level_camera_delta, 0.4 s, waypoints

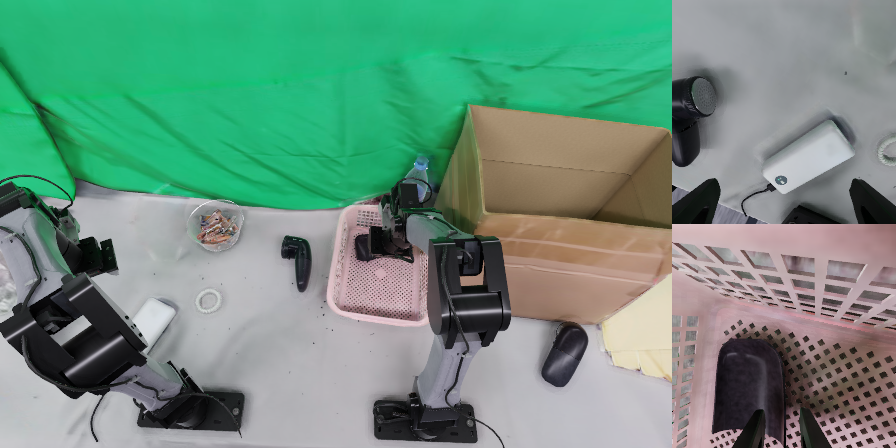R 123 851 484, -26 92 29, 97 25 7, 25. L -467 716 334, -7 99 8, 89 3 45, 92. Camera 877, 2 84 55, 100 -2 0

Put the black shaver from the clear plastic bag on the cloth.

R500500500500500500499 L388523464499486496501
